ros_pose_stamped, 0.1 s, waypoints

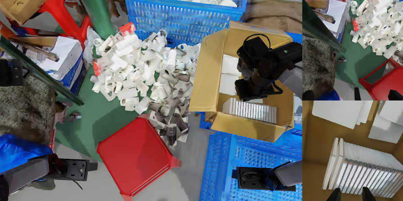R 280 -287 150, -3 -12 -99, 18 -98 12, 28. L 277 447 311, 50 0 -87, 2 -100 1, 92. Camera 46 27 794, 31 3 -95, 4 -100 -2
right_pose: {position: {x: 0.2797, y: -0.2871, z: 0.1505}, orientation: {x: 0.994, y: 0.089, z: -0.022, w: 0.061}}
right_gripper: {position: 0.0284}
left_pose: {position: {x: 0.2766, y: 0.4474, z: 0.3108}, orientation: {x: 0.966, y: 0.009, z: 0.259, w: 0.002}}
left_gripper: {position: 0.0920}

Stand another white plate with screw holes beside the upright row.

right_pose: {position: {x: 0.3116, y: -0.2991, z: 0.1556}, orientation: {x: 0.974, y: 0.182, z: 0.069, w: 0.118}}
right_gripper: {position: 0.0295}
left_pose: {position: {x: 0.2766, y: 0.4473, z: 0.3110}, orientation: {x: 0.966, y: 0.009, z: 0.259, w: 0.002}}
